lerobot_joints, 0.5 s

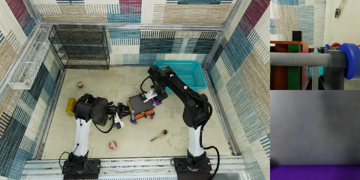R joints 26 117 108 -79 1 -84, 359 -130 130, 2 0 -100, 94 34 1, 42. L joints -19 130 42 89 76 90, 299 28 78, -8 -100 0, -1 0 -100, 6. Camera -168 33 982, 57 -3 -82, -2 -100 1
{"right_j1.pos": 26.4, "right_j2.pos": 116.8, "right_j3.pos": 107.6, "right_j4.pos": -79.1, "right_j5.pos": 0.9, "right_j6.pos": -83.9, "right_grip.pos": 45, "left_j1.pos": -19.4, "left_j2.pos": 130.3, "left_j3.pos": 41.6, "left_j4.pos": 88.8, "left_j5.pos": 75.5, "left_j6.pos": 90.1, "left_grip.pos": 6}

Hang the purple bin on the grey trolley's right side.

{"right_j1.pos": 24.6, "right_j2.pos": 116.6, "right_j3.pos": 103.9, "right_j4.pos": -75.0, "right_j5.pos": -5.2, "right_j6.pos": -85.4, "right_grip.pos": 34, "left_j1.pos": -19.4, "left_j2.pos": 130.3, "left_j3.pos": 41.6, "left_j4.pos": 88.8, "left_j5.pos": 75.6, "left_j6.pos": 90.1, "left_grip.pos": 0}
